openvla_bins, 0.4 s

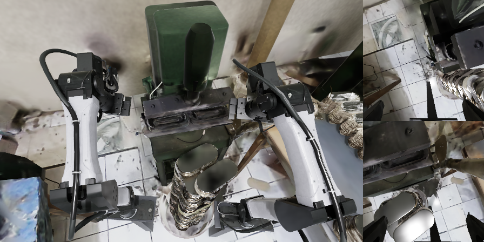R 215 -27 655, 1 8 100, 100 8 -1, 92. L -232 -44 668, 0 14 99, 100 8 -1, 92. Camera 842, 2 -56 -83

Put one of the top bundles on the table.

128 138 133 124 133 138 255 141 144 129 133 137 134 255
